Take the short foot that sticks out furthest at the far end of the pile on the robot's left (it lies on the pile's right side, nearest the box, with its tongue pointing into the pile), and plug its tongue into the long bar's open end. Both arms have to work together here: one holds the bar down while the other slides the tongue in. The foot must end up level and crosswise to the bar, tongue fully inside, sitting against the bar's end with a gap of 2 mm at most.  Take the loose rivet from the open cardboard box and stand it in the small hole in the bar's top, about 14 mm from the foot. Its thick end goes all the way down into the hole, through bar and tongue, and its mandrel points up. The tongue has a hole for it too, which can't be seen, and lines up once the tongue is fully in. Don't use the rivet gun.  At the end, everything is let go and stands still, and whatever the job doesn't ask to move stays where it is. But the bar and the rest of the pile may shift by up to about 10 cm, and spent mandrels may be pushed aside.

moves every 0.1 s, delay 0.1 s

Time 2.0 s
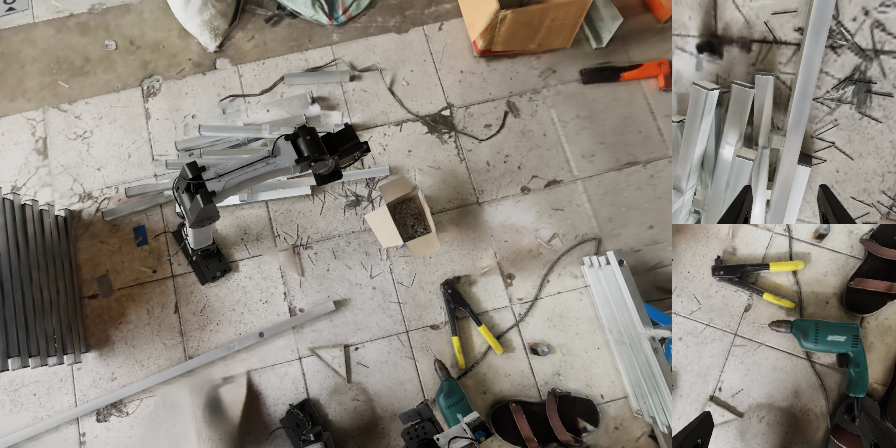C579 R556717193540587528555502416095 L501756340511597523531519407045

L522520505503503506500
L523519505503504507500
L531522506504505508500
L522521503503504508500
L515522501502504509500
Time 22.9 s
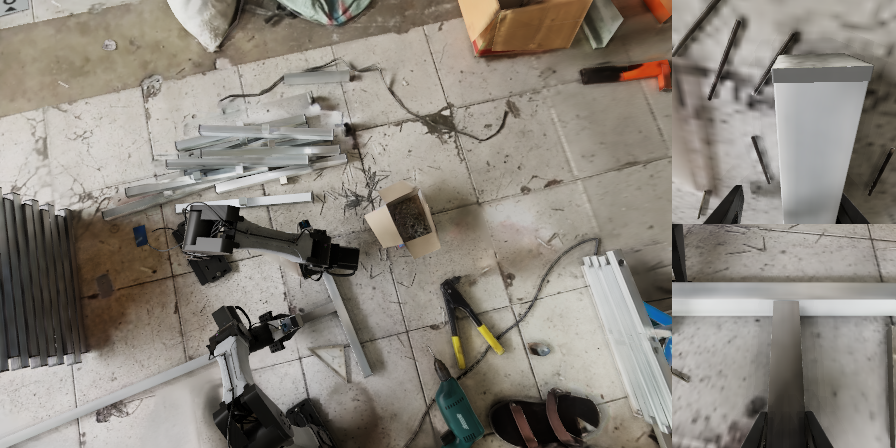C579 R481786240576557532539499408025 L491791277496600493594506534057

R500505498 L515502502501495494500
R500505498 L515502502501494494500
R500505498 L515502502501494494500
R500505498 L515496502501494494500
R500505498 L515491502501494494500
R500505498 L516481503502499493500
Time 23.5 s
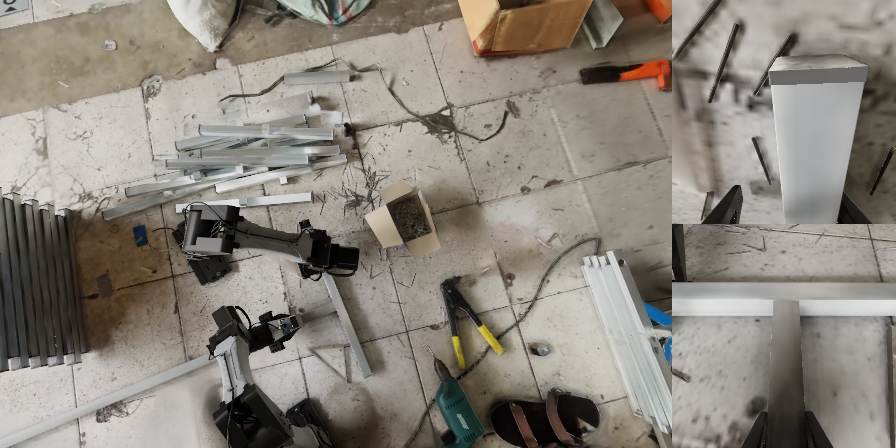C579 R481786240576557532539499408025 L491791277495600494594507532058

R500505498 L520473504503503491500
R500505498 L529469507504509487500
R500505498 L535468511505514485500
R500505498 L545468515506518483500
R500505498 L553468518507521482500
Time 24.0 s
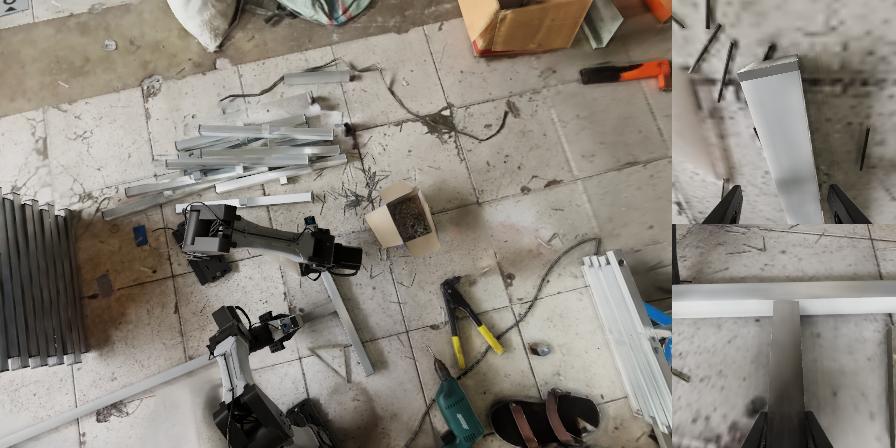C579 R481786240576557532539499408025 L492785278493600497598507518058

R500505498 L559469521507520482460
R500505498 L559473523507519484460
R500505498 L549480519506514487477
R500505498 L551476518507515487500
R500505498 L555471518507517486500
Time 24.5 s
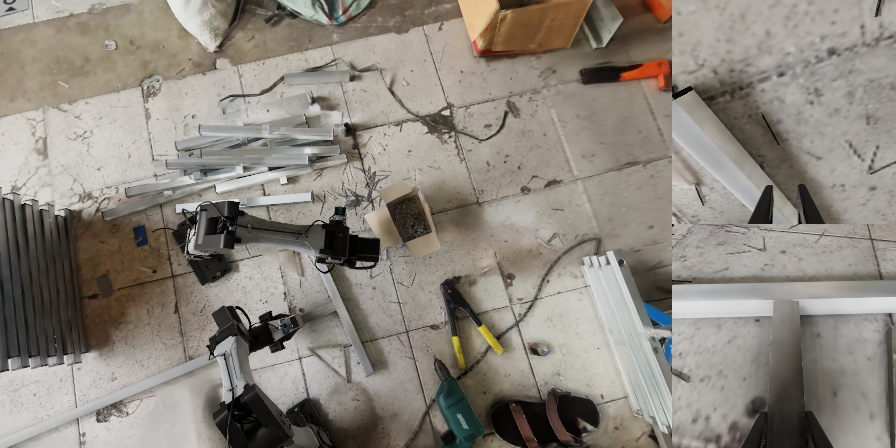C579 R481786240576557532539499408025 L506777283503600501599497488017

R500505498 L562464522508519484500
R500505498 L563462525508520483500
R500505498 L558464528508520484500
R500505498 L554467528508520485500
R500505498 L544475524507514487500
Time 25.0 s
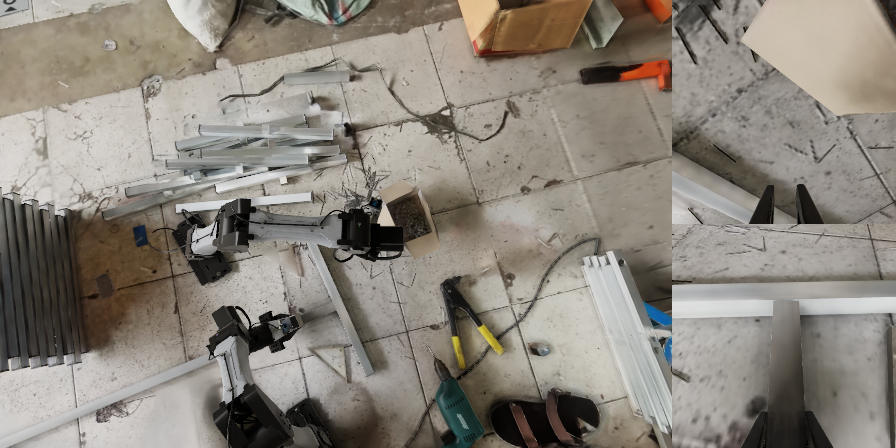C579 R481786240576557532539499408025 L523766289513599504590490458017

R500505498 L544477526507515487500
R500505498 L547478528507516486500
R500505498 L543480524506511486500
R500505498 L544484525506513485500
R500505498 L544487524506516485500
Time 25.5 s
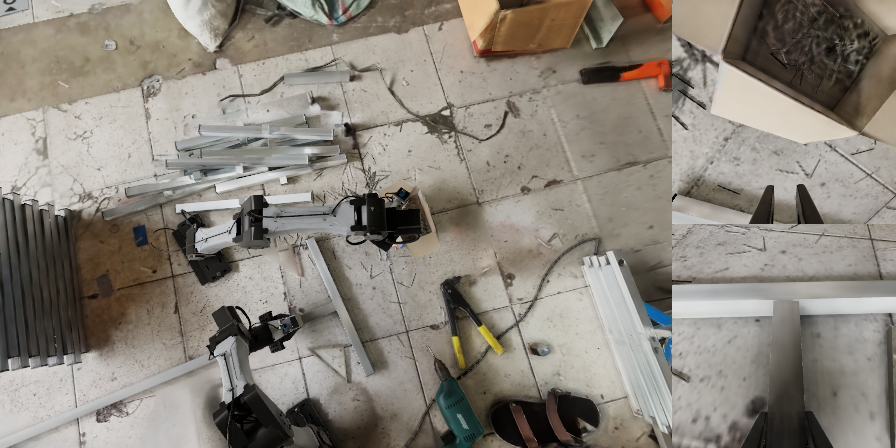C579 R481786240576557532539499408025 L533762296517598505577490437017

R500505498 L551491524507519483500
R500505498 L553495524506521483500
R500505498 L549499519506521483500
R500505498 L547499514505520482500
R500506498 L540496510504515483500
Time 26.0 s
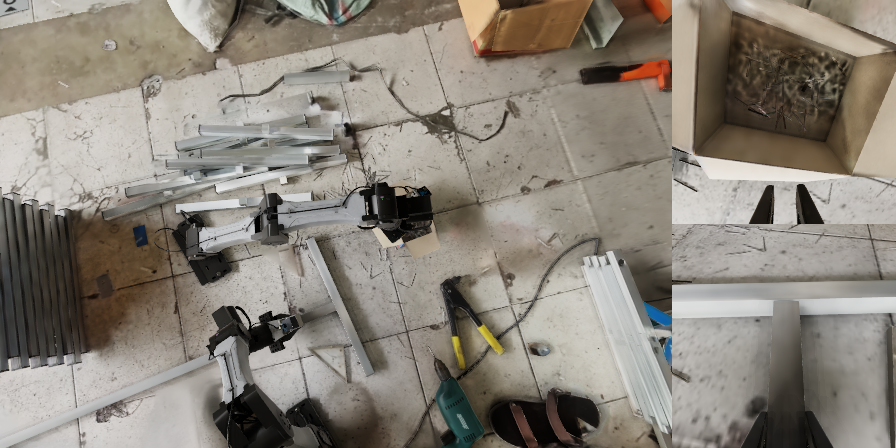C579 R481786240576557532539499408025 L543766303523597504554491417017

R500505498 L543494508504512481500
R500505498 L542495508503509482500
R500505498 L541497509503507482500
R500505498 L540495509502505482500
R500505498 L541496509501503482500
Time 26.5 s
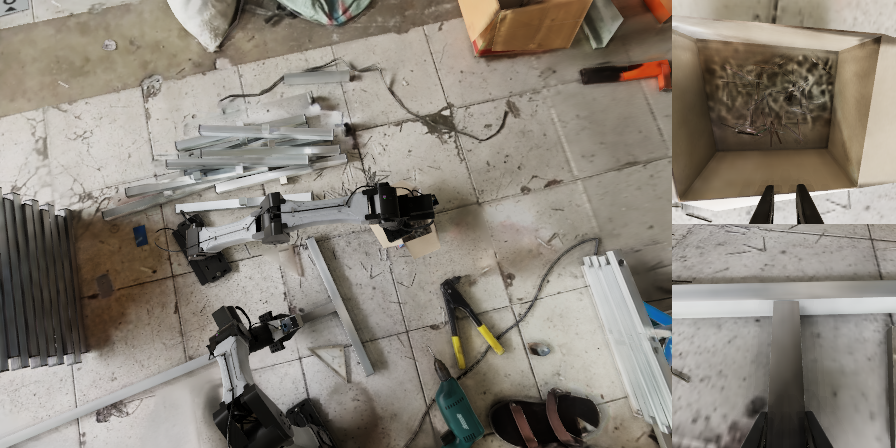C579 R481786240576557532539499408025 L545768303525597502535492407017

R500505498 L543498509501503481500
R500505498 L545501509501502481500
R500505498 L546502509501501481500
R500505498 L546501509500499481500
R500505498 L546501509500497481500
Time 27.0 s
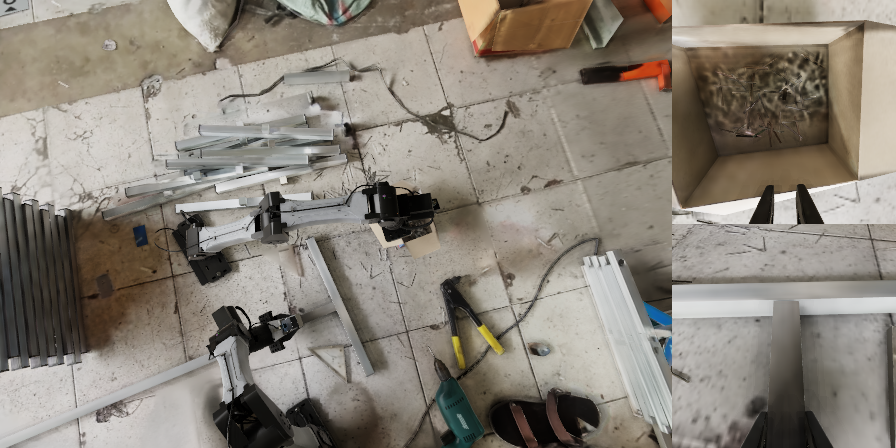C579 R481786240576557532539499408025 L545768302525597500526494404017

R500505498 L546501510499496481500
R500505498 L546501510499495481500
R500505498 L546501510499495481500
R500505498 L546501510499494481500
R500505498 L546501510499494481500
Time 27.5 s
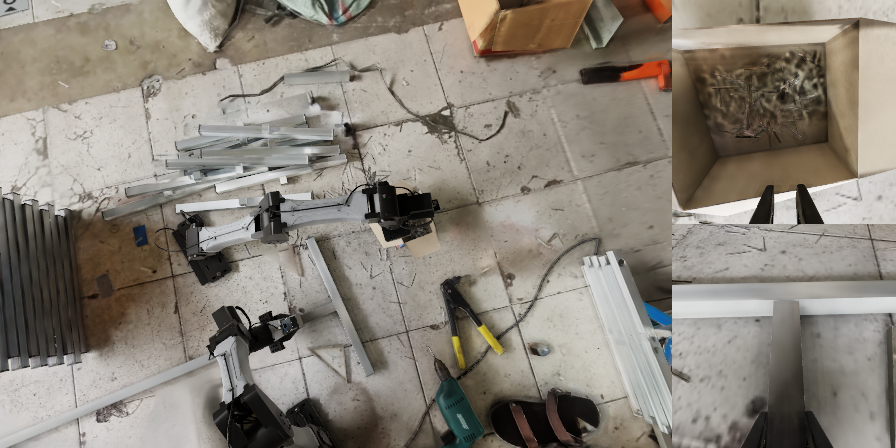C579 R481786240576557532539499408025 L545768302526597500524494403017

R500505498 L546501510499494481500
R500505498 L538500508499495484500
R500505498 L530498506500497487500
R500505498 L517494504500499492500
R500505498 L504489501500500497500
R500505498 L505481501500498495500
R500505498 L510472502500497491500
R500505498 L529472506500494483500
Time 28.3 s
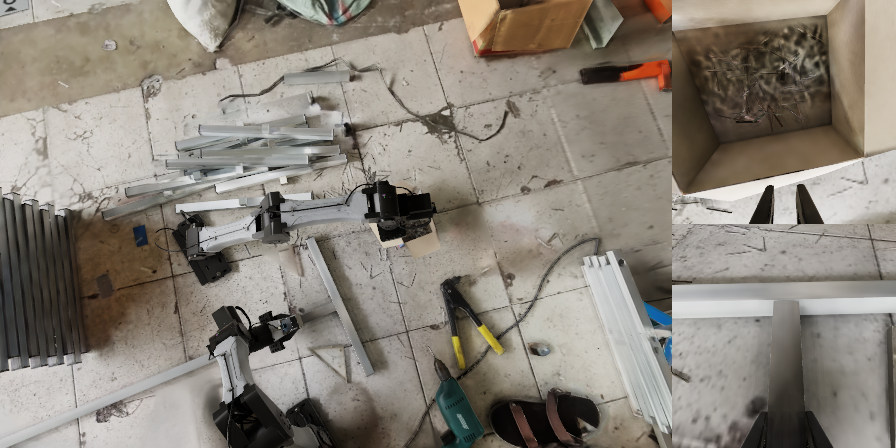C579 R481786240576557532539499408025 L541768302519598499520495402017

R500505498 L543474509499492476500
R500505498 L552480510499490473500
R500505498 L556482510499489472500
R500505498 L557472512499489471500
R500505498 L558470512500490470500
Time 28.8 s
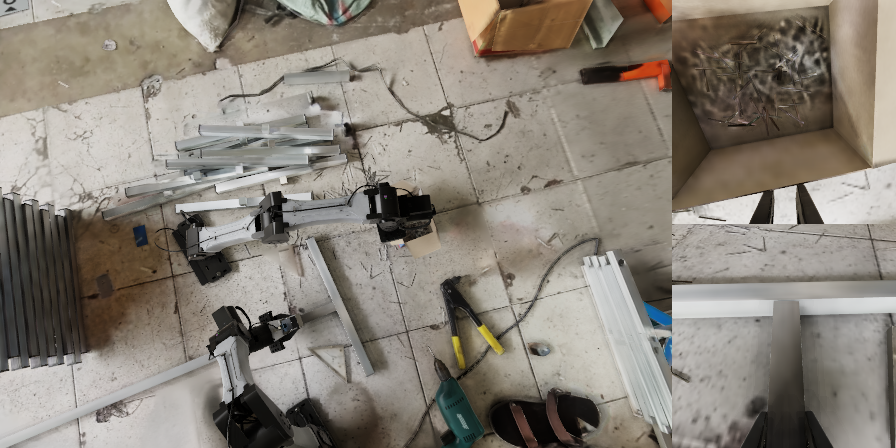C579 R481786240576557532539499408025 L543772301520598498520494402016

R500505498 L554474512500490473500
R500505498 L550478512500491475500
R500505498 L547481512500491477500
R500505498 L545482512500491478500
R500505498 L544485512500491479500
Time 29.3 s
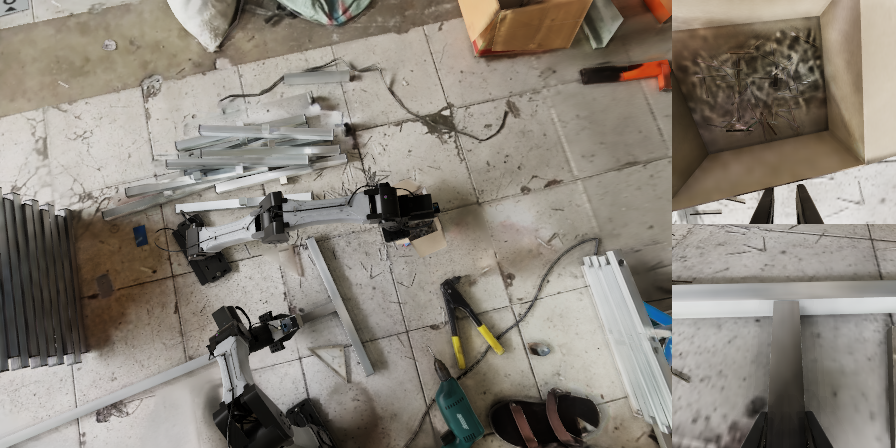C579 R481786240576557532539499408025 L546771302525597498521492403016

R500505498 L543488512500491480500
R500505498 L542491512500491481500
R500505498 L542491512500492481500
R500505498 L542491512500492481500
R500505498 L541491512500492481500
R500505498 L541490512500492481500
R500505498 L542490512500492481500
R500505498 L541488512501492481500
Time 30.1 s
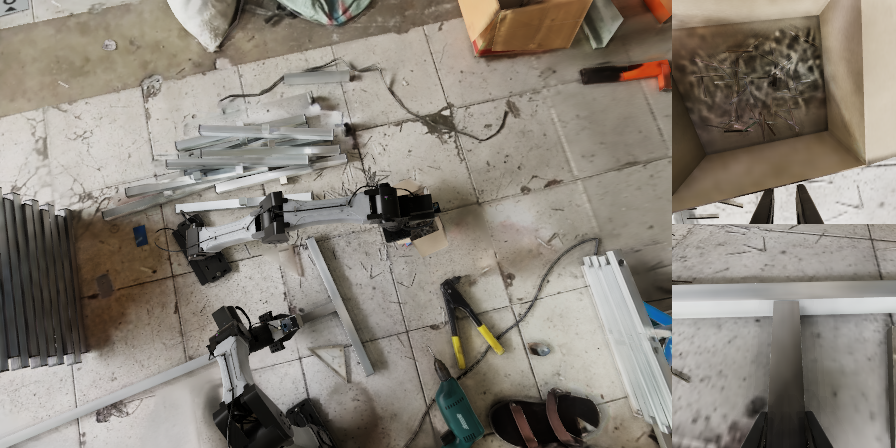C579 R481786240576557532539499408025 L547772301526596497522491403016

R500505498 L538487512501493482500
R500505498 L535485511502495483500
R500505498 L530485509502497485500
R500505498 L525486506502499487500
R500505498 L520487503502500490500
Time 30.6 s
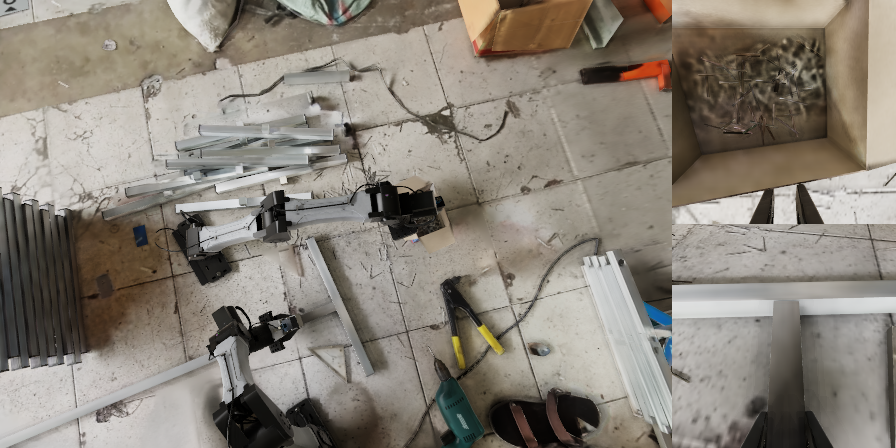C579 R481786240576557532539499408025 L552772304534594499528489405016

R500505498 L516489501502501492500
R500505498 L511491499501501494500
R500505498 L507492498501501496500
R500505498 L503494498
R500505498 L500496497
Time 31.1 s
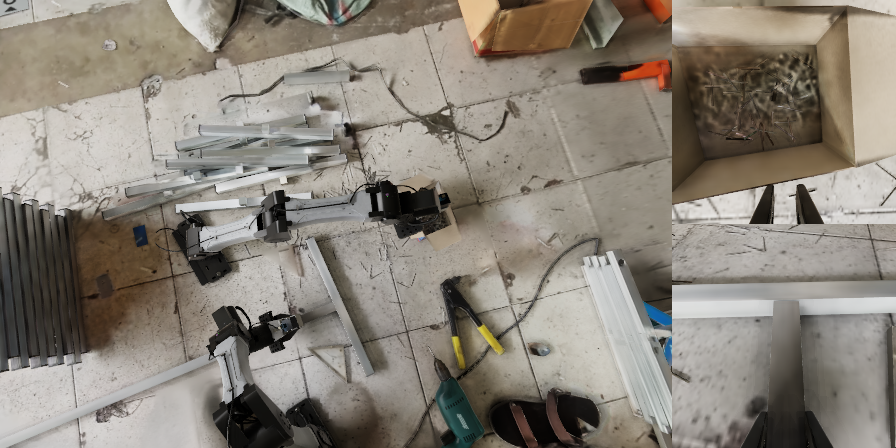C579 R481786240576557532539499408025 L557770305541591501528488405016

R500505498 L499496497
R500505498 L499496497
R500505498 L499496498
R500505498 L499497498
R500505498 L499497498
R500505498 L499497498
R500505498 L499497498
R500506498 L499497499
R500505498 L499497500
R500505498 L499494500
R500505498 L499491500500501499500
R500505498 L498485499500501498500
R500505498 L495483499500501498500
R500505498 L492477498500500498500
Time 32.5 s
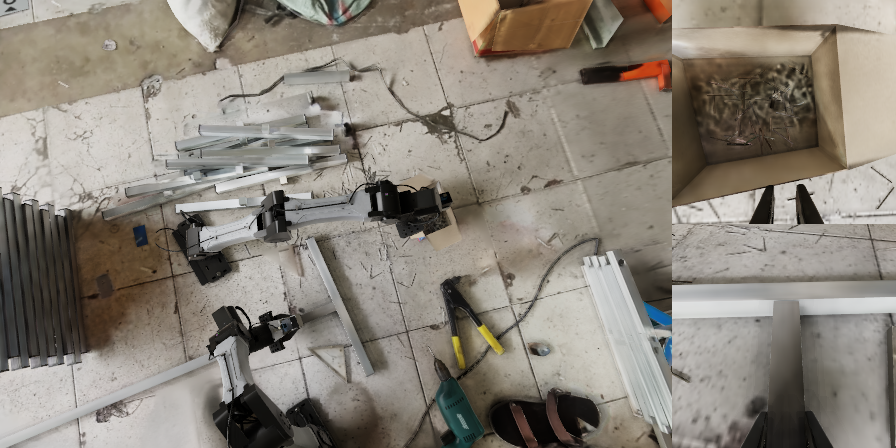C579 R481786240576557532539499408025 L558768305544590501527488404016

R500505498 L490472498500500497500
R500505498 L492470499500500496500
R500505498 L493473500500499496500
R500505498 L500481503502498495500
R500505498 L506490506504496495500
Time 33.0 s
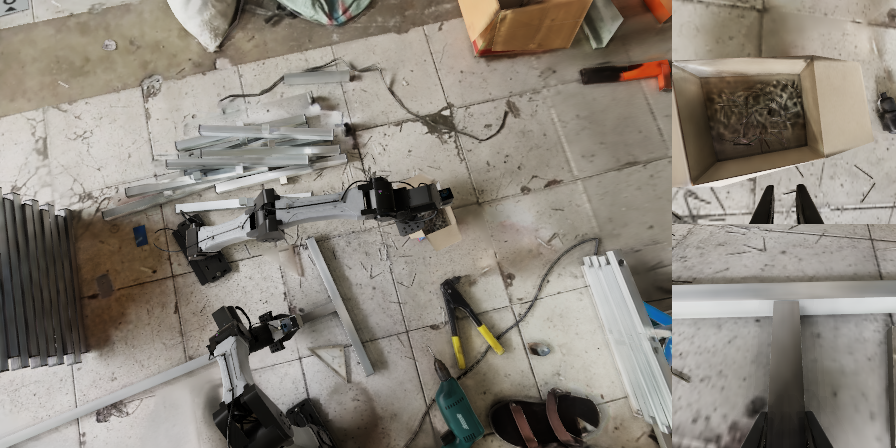C579 R481786240576557532539499408025 L559759306551586502526487404016

R500505498 L513496511506494493500
R500505498 L518499514507493492500
R500505498 L521502516507492491500
R500505498 L521503515507492492500
R500505498 L517509512505493494500
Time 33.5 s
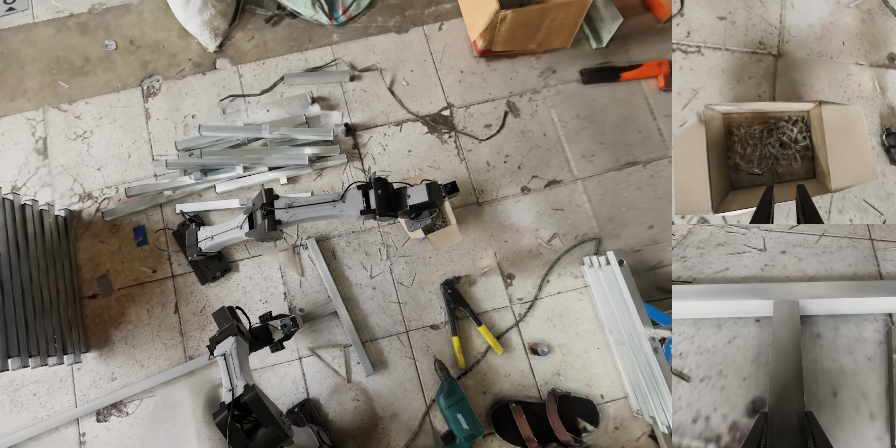C579 R481786240576556532539499408025 L566754311561578513530492405016

R500505498 L514515510504493497500
R500505498 L513520507503494499500
R500505498 L511525506502495500500
R500505498 L510525504501496501500
R500505498 L509521503501496500500
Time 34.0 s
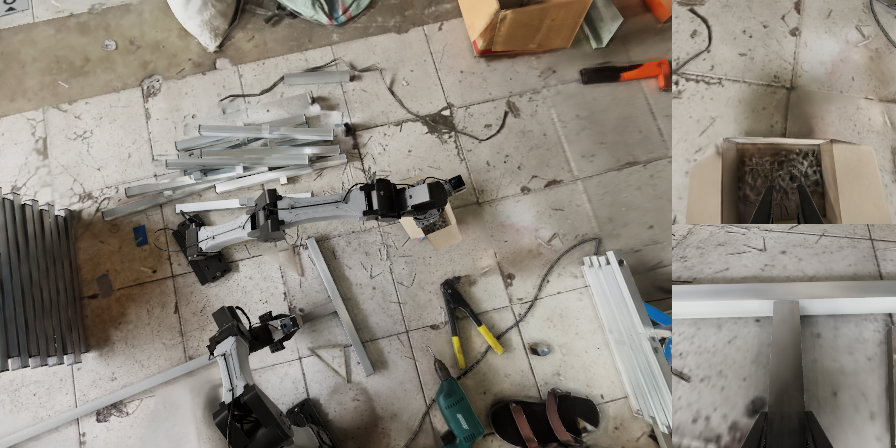C579 R481786240576556532539499408025 L571752315567571522536496407016

R500505498 L509521502501496501500
R500505498 L509521502501496501500
R500505498 L508521501501497501500
R500505498 L504521500
R500505498 L502520499499498503500
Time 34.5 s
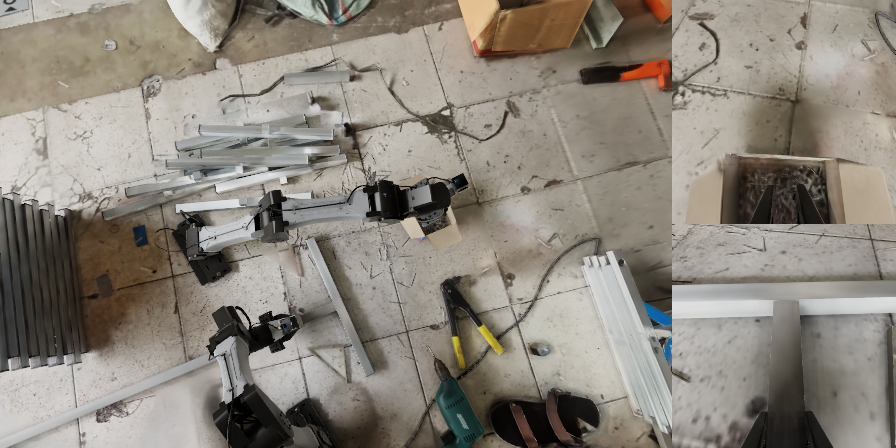C579 R481786240576556532539499408025 L575752317569567527538497408016

R500505498 L500522498499499504500
R500505498 L499523497498499504500
R500505498 L499523497498499504500
R500505498 L498524497498499505500
R500505498 L498520497498499505500
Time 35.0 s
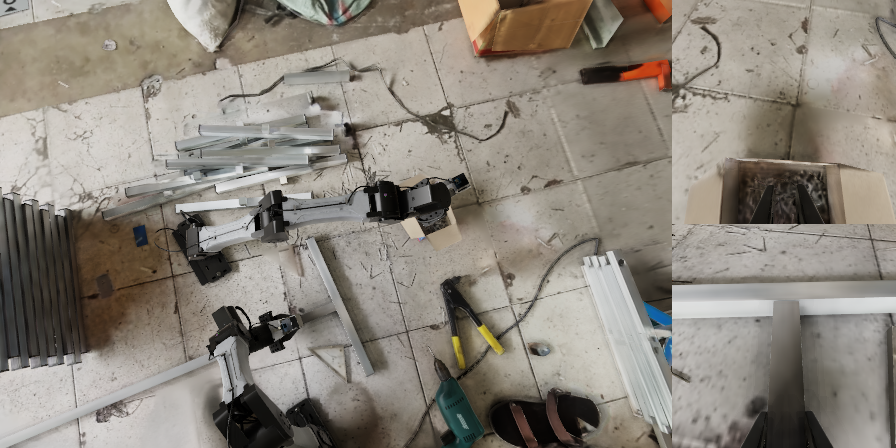C579 R481786240576556532539499408025 L575753317570566528539497408016

R500505498 L498516498499500504500
R500505498 L498512499499500503500
R500505498 L498504500
R500505498 L498501500
R500505498 L498501500
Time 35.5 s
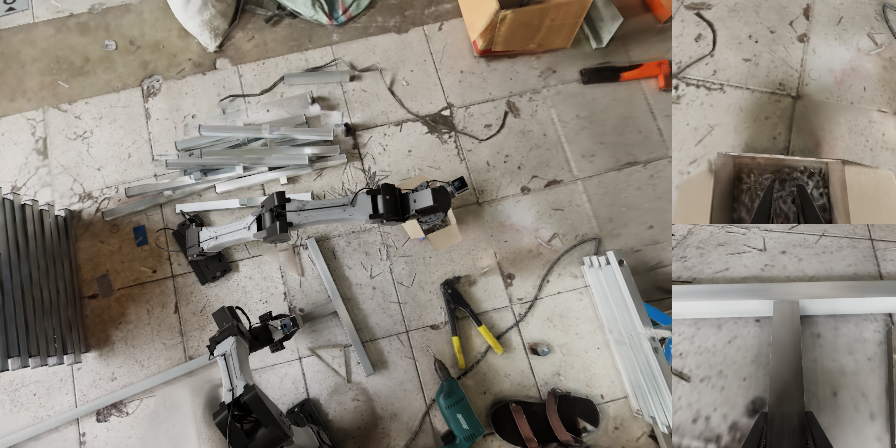C579 R481786240576556532539499408025 L575757317568568527540497408016

R500505498 L498501500
R500505498
R500505498 L499498500
R500505498 L500496500
R500505498 L500495500
R500505498 L500495500
R500505498 L500495500
R500505498 L500495500
R500505498 L500495500
R500505498 L500495500
R500505498 L500495500
R500505498 L500496500
R500505498 L500496500
R500505498 L501499500500500500500
R500505498 L501503500
R500505498 L502512500500500502500
R500505498 L504521501500500503500
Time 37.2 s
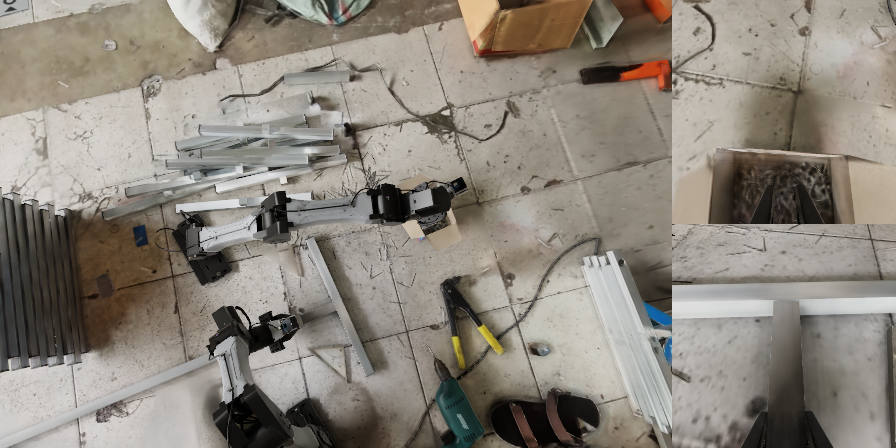C579 R481786240576556532539499408025 L574759316567570527540498408016

R500505498 L505531501500500504500
R500505498 L506541502500500506500
R500505498 L507549502500500507500
R500505498 L507551502500499507500
R500505498 L504547502500499507500
R500505498 L503540502500499506500
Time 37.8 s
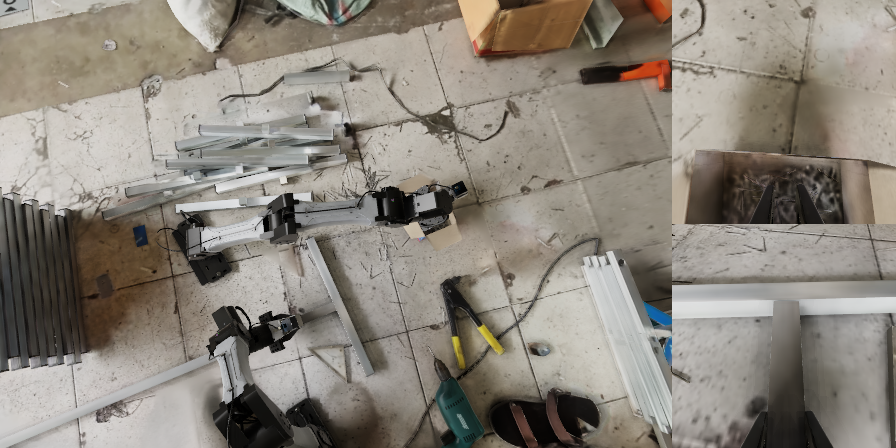C579 R481786240576556532539499408025 L576768317563573527540499408016

R500505498 L503533503501499504500
R500505498 L502530503501499503500
R500505498 L500528502
R500505498 L498529501
R500505498 L494522500
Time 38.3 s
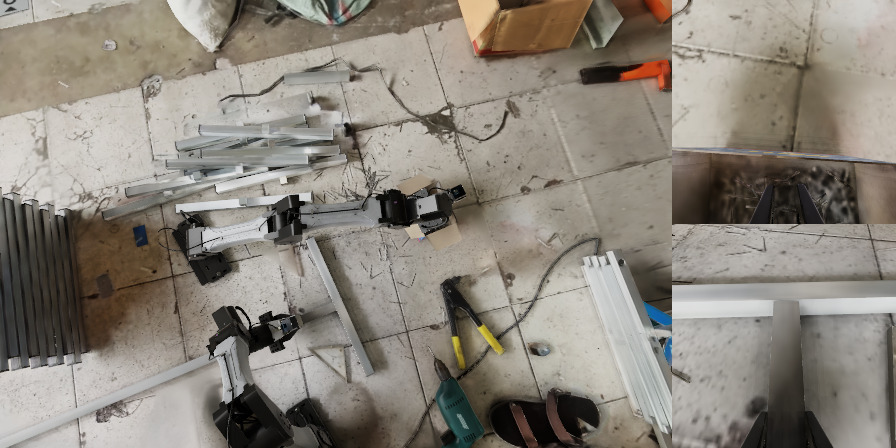C579 R481786240576556532539499408025 L576777317561575526540500408016

R500505498 L493509499
R500505498 L487505497
R500505498 L485506496500500503500
R500505498 L484508496500500504500
R500505498 L483508495500500504500
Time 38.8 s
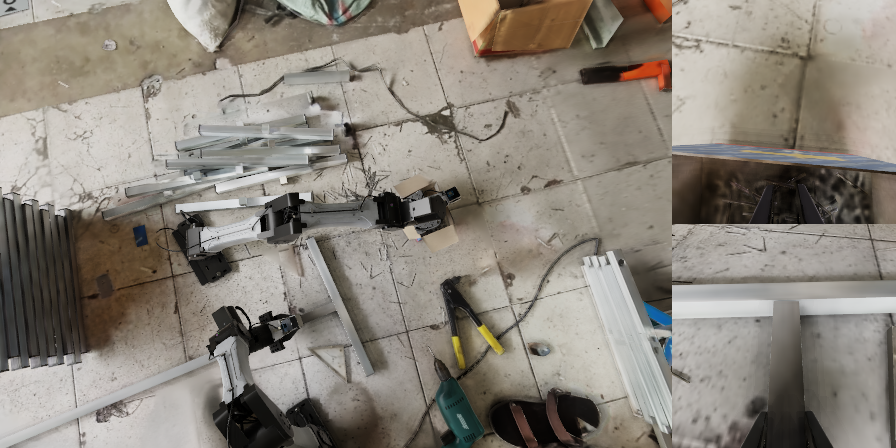C579 R481786240576556532539499408025 L574778316563573527540499408016

R500505498 L482509494500499504500
R500505498 L482509493500499504500
R500505498 L482509494500499504500
R500505498 L483509494501499504500
R500505498 L483508494501499504500
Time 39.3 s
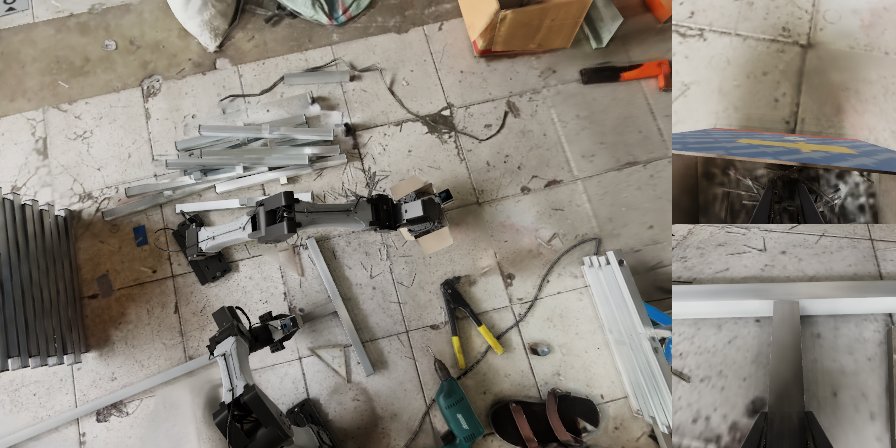C579 R481786240576556532539499408025 L570778315563573526540499408016

R500505498 L484507495501499504500
R500505498 L486507496500499504500
R500505498 L486506496500499503500
R500505498 L486506495501499503500
R500505498 L486506495501499504500
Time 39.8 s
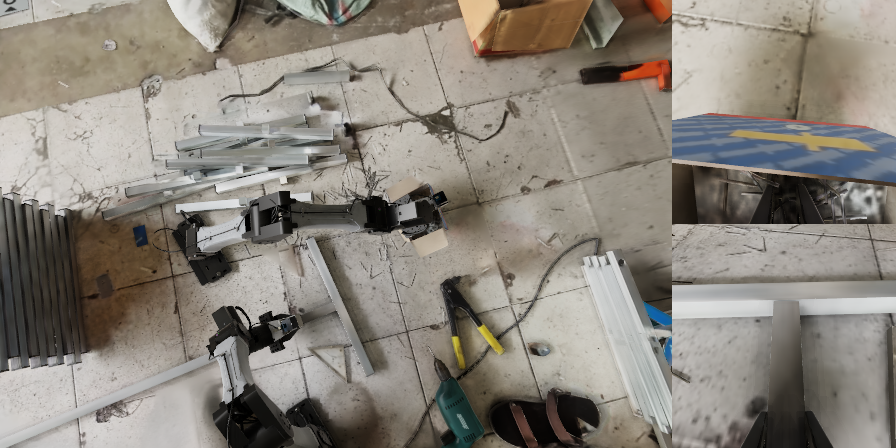C579 R481786240576556532539499408025 L566779314562573526539499408016

R500505498 L488506496501499504500
R500505498 L489506496500499504500
R500505498 L490506496500499504500
R500505498 L491506496500499504500
R500505498 L492506497500499504500
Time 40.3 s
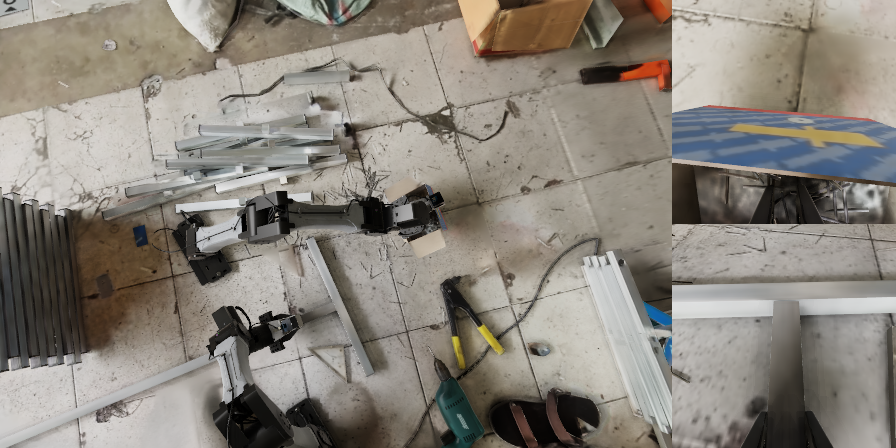C579 R481786240576556532539499408025 L565779313562574527540500408016

R500505498 L492506497500499504500
R500505498 L492506497500499504500
R500505498 L492506497500499504500
R500505498 L493506497500500503500
R500505498 L494506498
R500505498 L496506498
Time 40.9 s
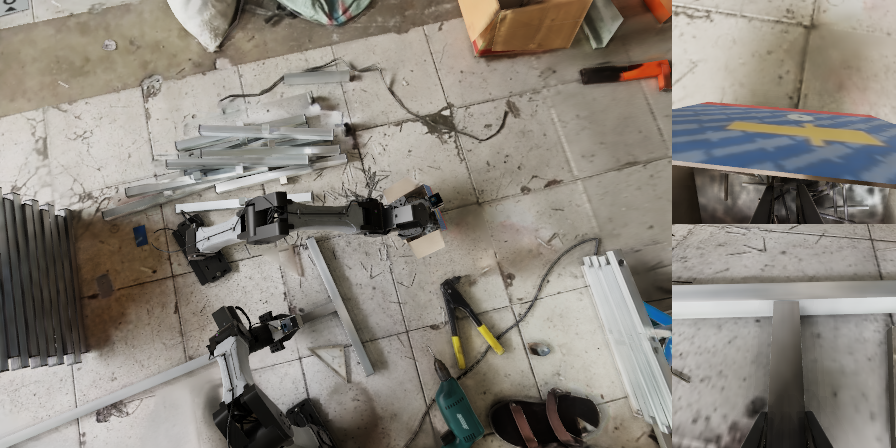C579 R481786240576556532539499408025 L563779313561574528541500409016

R500505498 L498505500
R500505498 L499505500
R500505498 L499505500
R500505498 L499505500
R500505498 L499505500
R500505498 L499505500
R500505498 L499505500
R500505498 L499505500
R500505498 L499504500
R500505498 L499504500
R500505498 L499504500
R499505498 L499504500
R500505498 L499504500
R500505498 L499504500
R500505498 L499504500
R500505498 L499504500
R500505498 L500503501
R500505498 L501503501
R500505498 L504503502
R499505498 L507502503
R500505498 L510501504
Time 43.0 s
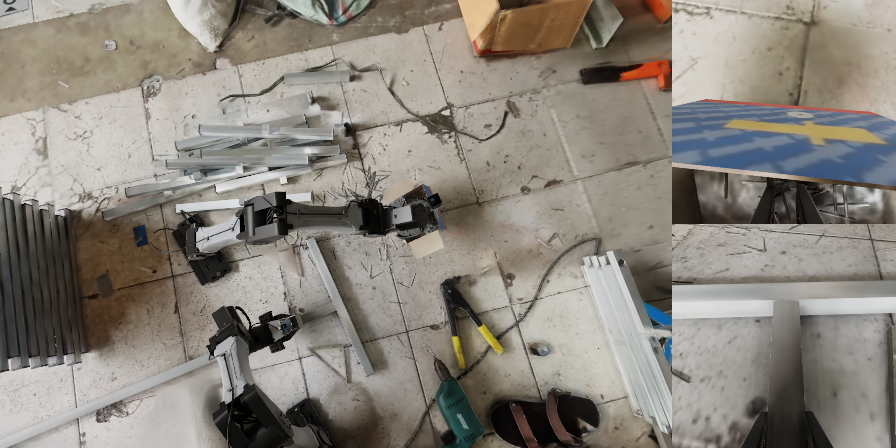C579 R481786240576556532539499408025 L563779312560575527541501409016

R500505498 L513501504
R500505498 L515500505
R500505498 L516499505
R499505498 L516498505501501498500
R500505498 L516498505501501497500
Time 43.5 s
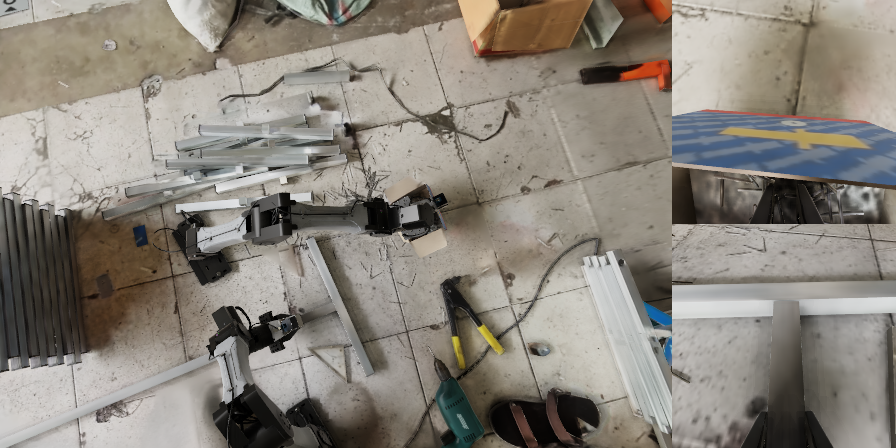C579 R481786240576556532539499408025 L566779313559576527540502408016

R500505498 L516497505501501497500
R500505498 L517496505501501497500
R500505498 L518495506501500497500
R500505498 L517495506501500496500
R500505498 L516494506501500496500
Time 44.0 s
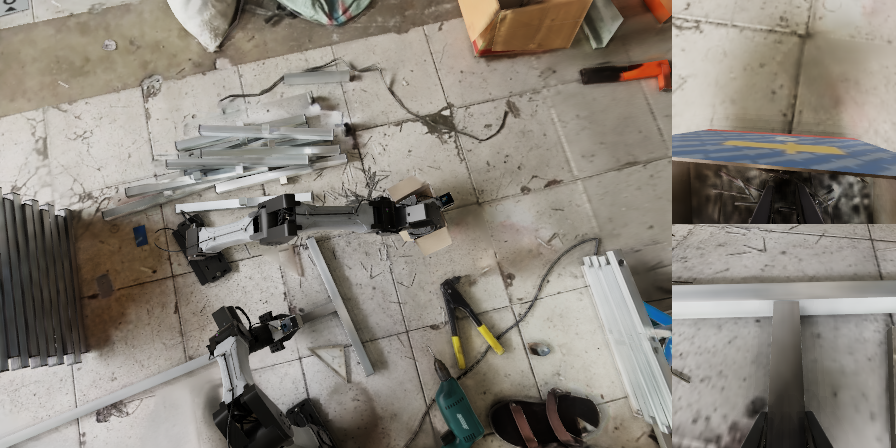C579 R481786240576556532539499408025 L570779314560575527540502408016

R500505498 L514494506501500497500
R499505498 L515493507501500497500
R499505498 L514493506501501497500
R500505498499502502490 L512493506501500496500
R499505498 L514489505501500495500
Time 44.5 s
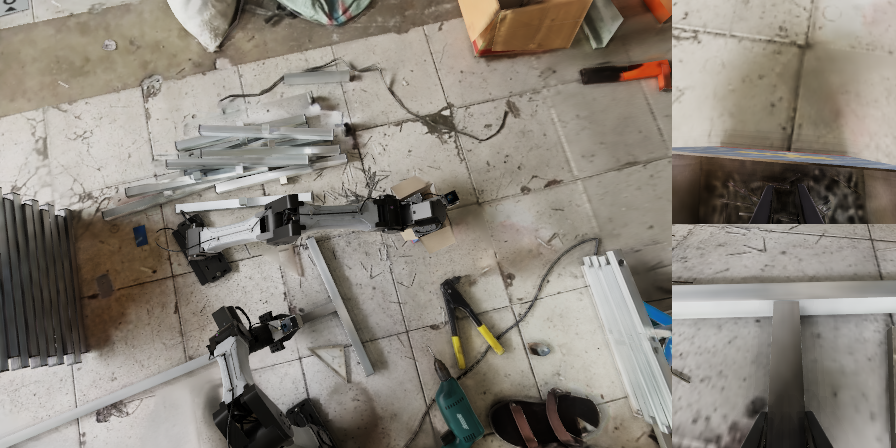C579 R481786240576556532539499408025 L573779315559576527539502408016

R499505498499502502490 L516486507501500494500
R500505498 L517485507502500493500
R499505498 L517482508502500492500
R499505498 L515481508502499491500
R499505498 L515480508502499491500
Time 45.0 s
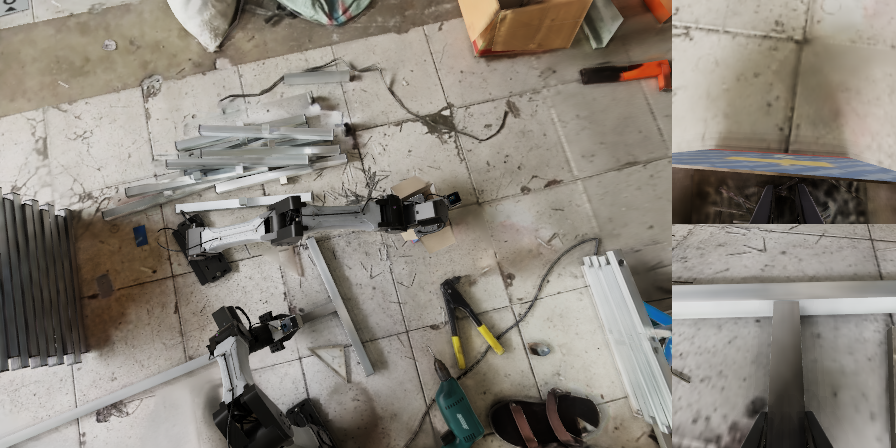C579 R481786240576556532539499408025 L574780314558577526538503408016

R500505498 L515480508502499491500
R500505498 L515480508501499491500
R499505498 L515480508502499491500
R499505498 L513481508501499491500
R499505498 L511482507501499492500
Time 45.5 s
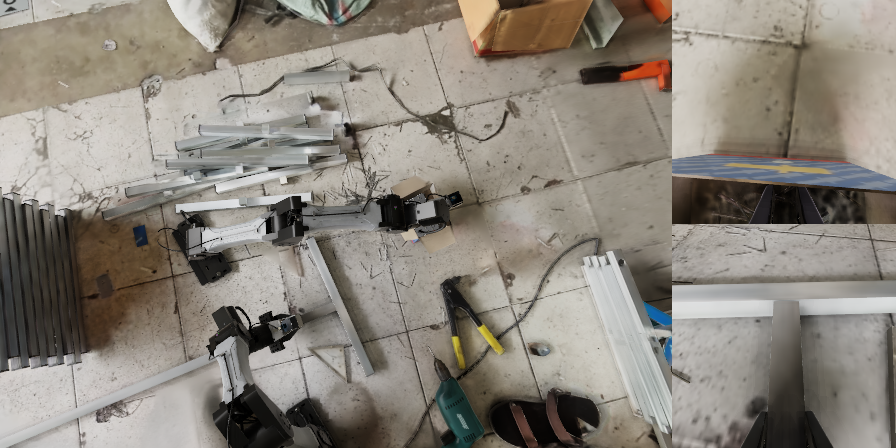C579 R481786240576556532539499408025 L575780315559576526538503407016

R500505498 L509485506501499493500
R500505498 L507487503501499495500
R499505498 L506488501501500495500
R499505498 L506489501501500496500
R499505498 L505490501501499496500
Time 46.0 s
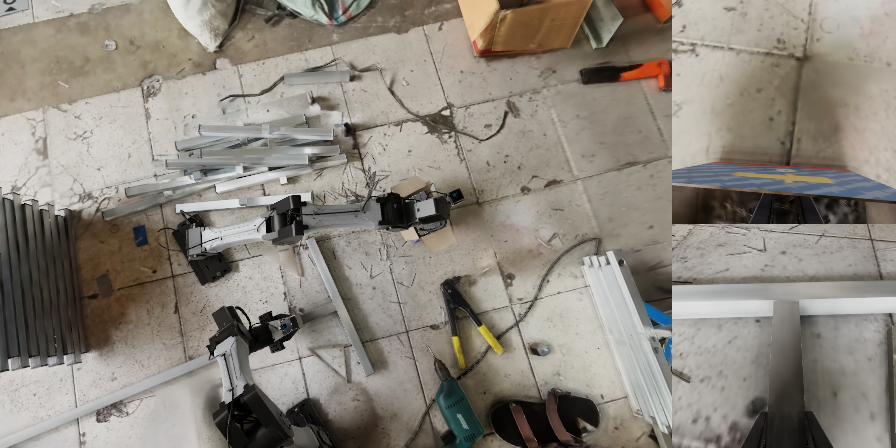C579 R481786240576556532539499408025 L576778316561574527538502408016

R500505498 L504491501500499497500
R500505498 L503492501
R500505498 L502493501
R499505498 L501497501
R499505498
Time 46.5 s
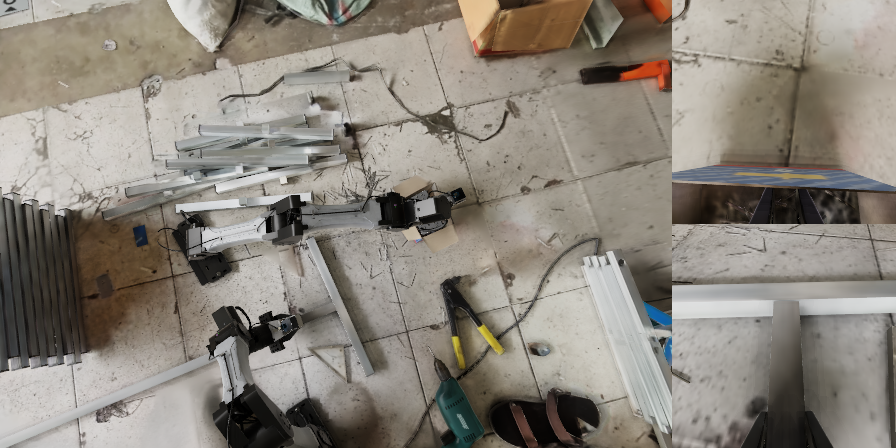C579 R481786240576556532539499408025 L577776316563572527538501408016

R499505498
R500505498
R500505498 L498503500
R499505498 L498503500
R499505498 L497504501500500501540
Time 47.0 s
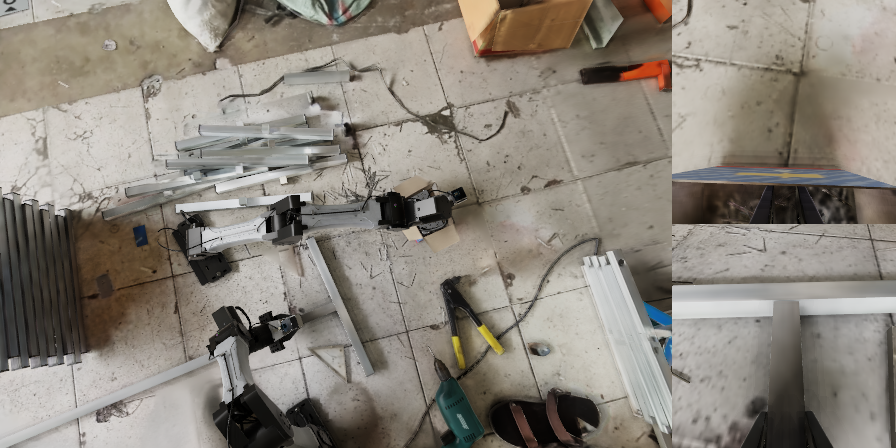C579 R481786240576556532539499408025 L578775316564572527538501408016

R499505498 L496504501500500501540
R500505498 L494504500500500501521
R500505498 L492504500
R499505498 L491500500500501501515
R499505498 L491492500500501500514
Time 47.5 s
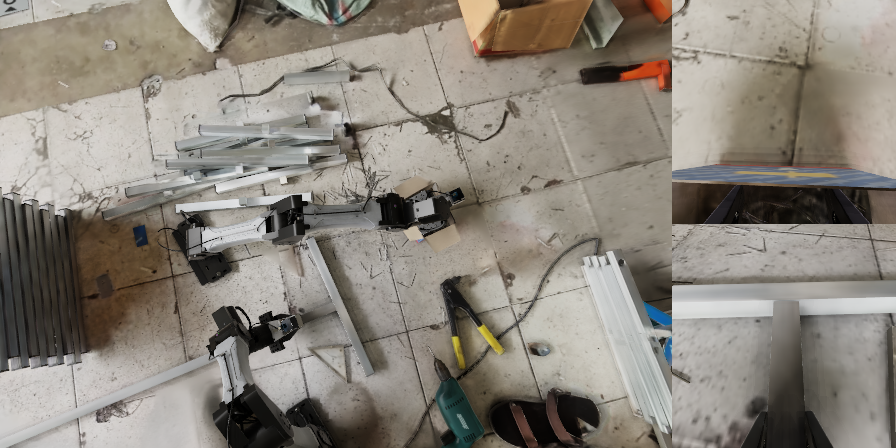C579 R481786240576556532539499408025 L578779317564572529540501408059

R499505498 L491489498500501501507
R500505498 L492490498
R500505498 L492490498
R499505498 L492490498
R499505498 L492490498
R499505498 L492490498
R500505498 L492490498
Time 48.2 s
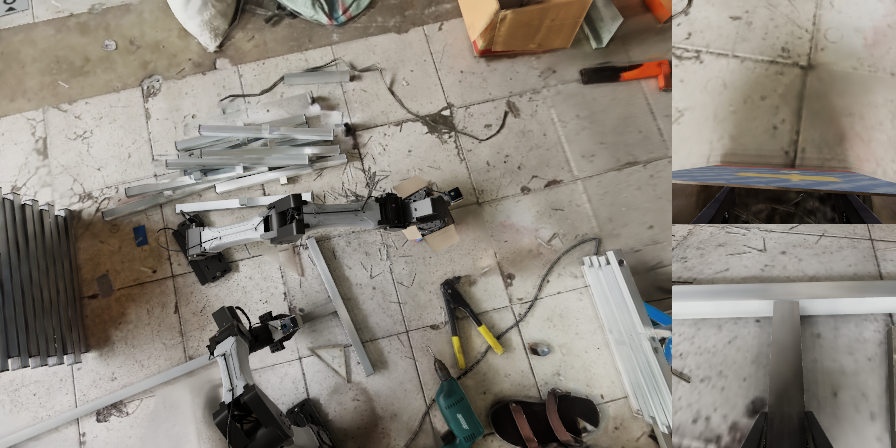C579 R481786240576556532539499408025 L577779318564571529540501408067

R500505498 L494490498
R500505498 L497489498
R499505498 L500489499
R499505498 L503489499
R499505498 L504490499500501497500
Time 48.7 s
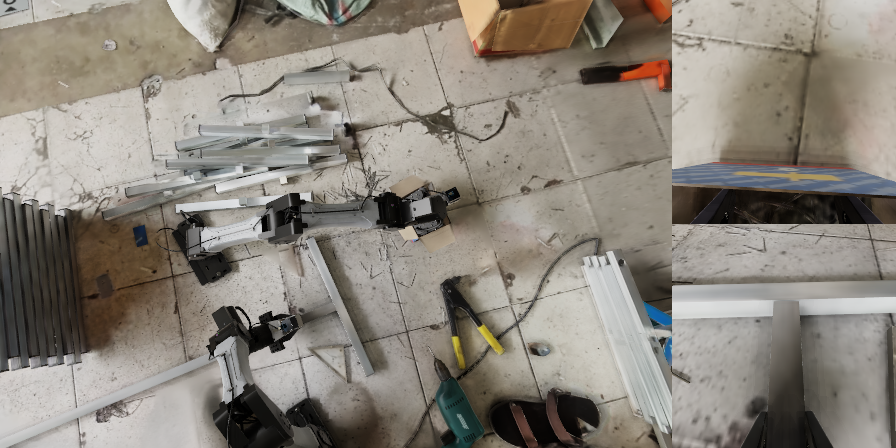C579 R481786240576556532539499408025 L574779317561574528540502408067

R500505498 L504491499500501497500
R500505498 L504491500500501497500
R499505498 L504493500
R499505498 L504493500500500497500
R499505498 L504493500500500497500
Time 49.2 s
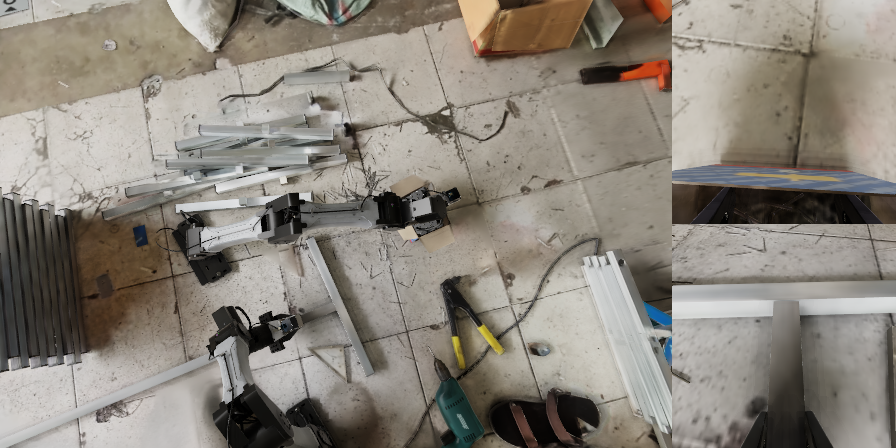C579 R481786240576556532539499408025 L574779317561574528539503408067

R500505498 L504493500500500497500
R500505498 L504493500500500497500
R500505498 L503493500
R499505498 L501493499
R499505498 L500494499
R499505498 L498495498
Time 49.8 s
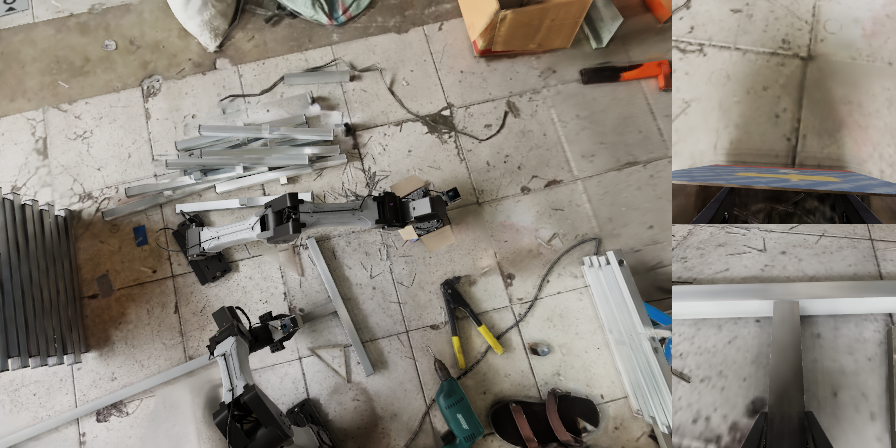C579 R481786240576556532539500408025 L574777317562573528539502408067

R500505498 L497496497
R500505498 L495498496
R499505498 L494499495
R499505498 L494499494
R499505498 L495499493
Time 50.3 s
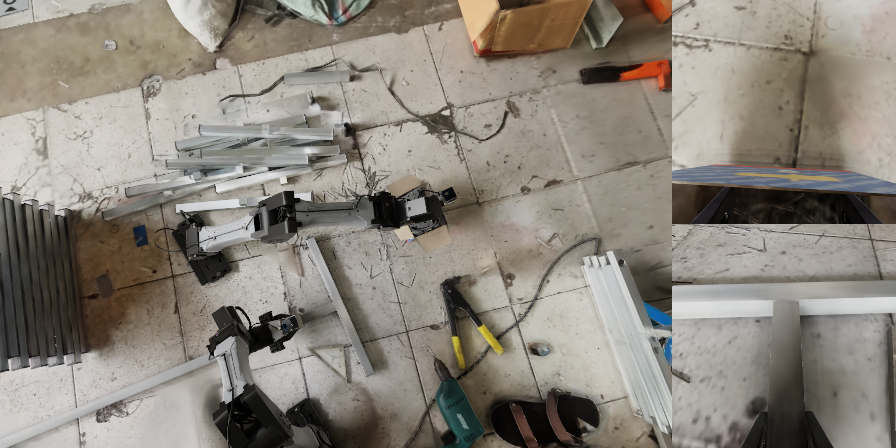C579 R481786240576556532539500408025 L571777316562574528538502408067

R500505498 L495499493
R500505498 L496499494
R499505498 L495500494
R499505498 L496500493
R499505498 L497502493
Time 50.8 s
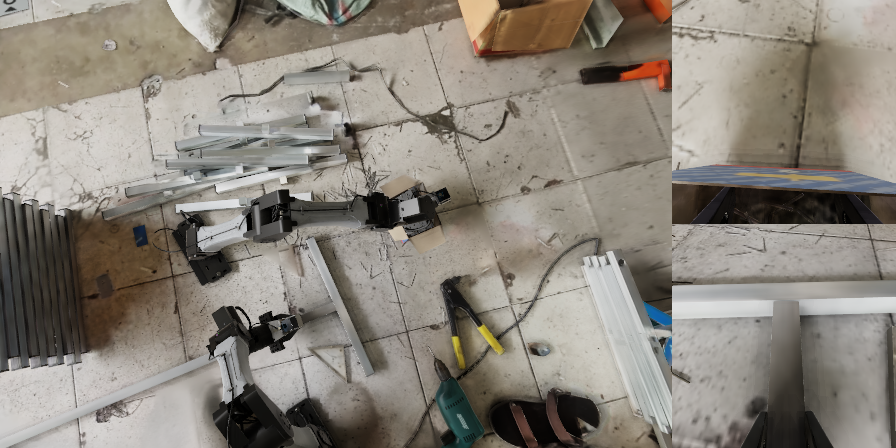C579 R481786240576556532539500408025 L567776316562573528539502408067

R500505498 L499504493
R500505498 L500506493
R500505498 L501508493
R499505498 L501509494
R499505498 L501508494
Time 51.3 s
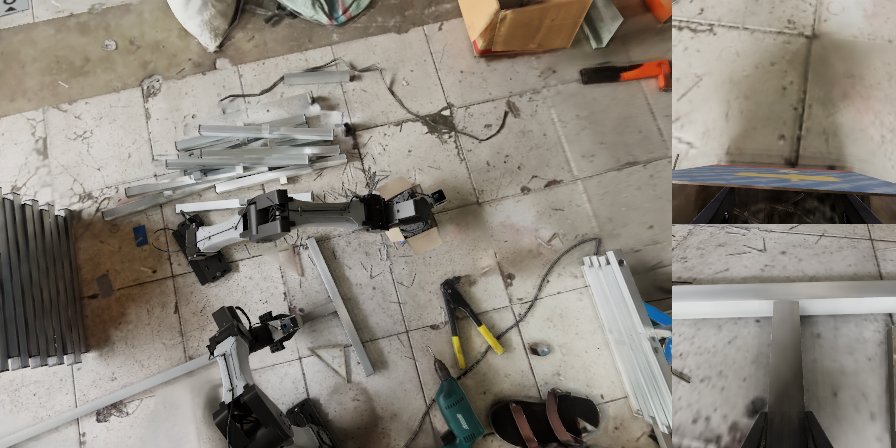C579 R481786240576556532539500408025 L565778315562573527538502408067

R499505498 L501507495
R499505498 L502505495
R500505498 L502505495
R500505498 L502505495
R500505498 L501505495
